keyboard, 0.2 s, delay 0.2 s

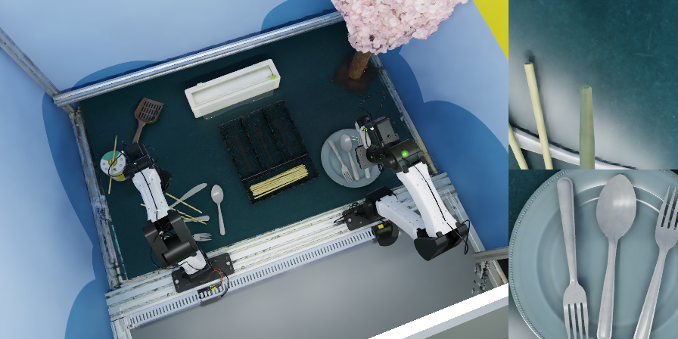R 339 1175 424, -13 92 37, 94 0 33, 22. L -309 1279 330, 0 100 1, 47 -1 88, 4. Camera 1364, 0 95 30, 100 0 0

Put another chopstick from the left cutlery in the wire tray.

L> w1 x4
